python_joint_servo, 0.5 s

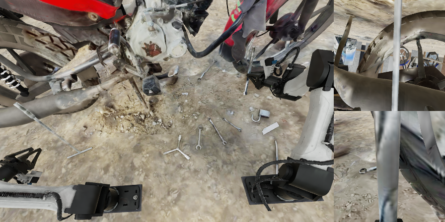R joints -27 152 80 46 -59 -19, 537 -394 165, 80 55 -22, 56 -83 -6, 13. L joints 83 140 98 -69 66 -78, 198 654 236, 89 -25 -39, 20 97 -17, 54. Camera -12 10 761, 53 9 -84, -5 -99 -13
right.servo_j([-0.473, 2.652, 1.396, 0.810, -1.036, -0.328])
right.gripper.move(0.013)
left.servo_j([1.455, 2.447, 1.714, -1.200, 1.144, -1.355])
left.gripper.move(0.054)

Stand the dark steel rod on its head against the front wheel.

right.servo_j([-0.442, 2.749, 1.546, 0.685, -1.011, -0.419])
right.gripper.move(0.000)
